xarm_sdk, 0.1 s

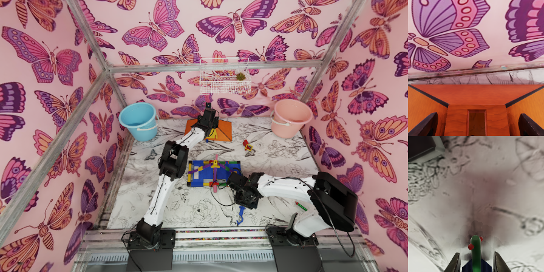R 142 -117 25, 4 -1 -100, -39 -92 0, 29. L 633 38 114, 86 -9 -50, -10 -99 -1, 77. Camera -118 65 872, 63 0 -78, -2 -100 -2
right.set_servo_cartesian([142.0, -117.0, 24.6, -179.8, -2.4, -22.8])
right.set_gripper_position(272)
left.set_servo_cartesian([633.5, 37.8, 113.7, -179.2, -60.0, -6.7])
left.set_gripper_position(712)

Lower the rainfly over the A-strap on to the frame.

right.set_servo_cartesian([143.3, -116.4, 18.7, -179.8, -2.4, -22.0])
right.set_gripper_position(273)
left.set_gripper_position(715)
